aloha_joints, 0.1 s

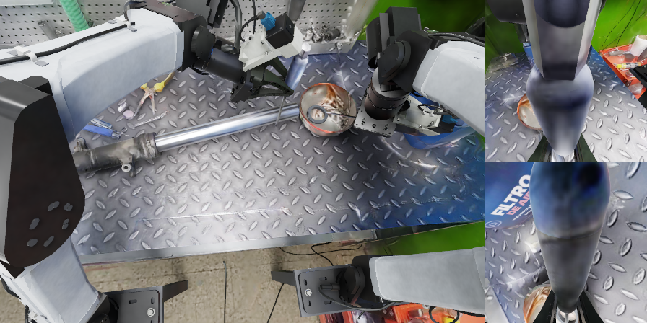R joints -6 91 62 -48 21 112, 311 -325 94, 17 -39 -91, -84 43 -34, 21. L joints -28 117 91 -30 63 57, 343 -126 180, -20 -91 -37, -97 24 -8, 21. Camera 59 0 552, 37 -8 -93, -10 -99 5
[-0.494, 2.037, 1.593, -0.524, 1.104, 0.996, 0.23, -0.103, 1.582, 1.084, -0.845, 0.375, 1.947, 0.23]

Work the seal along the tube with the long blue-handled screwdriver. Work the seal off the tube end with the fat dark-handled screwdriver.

[-0.492, 1.945, 1.541, -0.451, 1.066, 0.694, 0.00, -0.158, 1.525, 1.211, -0.993, 0.224, 1.828, 0.00]
